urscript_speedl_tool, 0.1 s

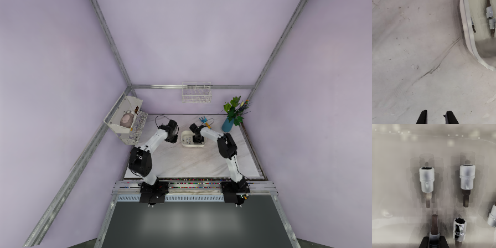R 118 897 506, 4 99 14, 100 -4 4, 10. L -112 784 456, 7 97 24, 96 0 -26, 19. Camera 919, 0 77 63, 100 0 0

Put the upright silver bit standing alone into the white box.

speedl(in_tool([0.000, 0.000, 0.000, 0.00, 0.00, 0.00]), a=5) # right
rq_move(255) # right
speedl(in_tool([0.000, 0.000, 0.000, 0.00, 0.00, 0.00]), a=5) # left
rq_move(205) # left
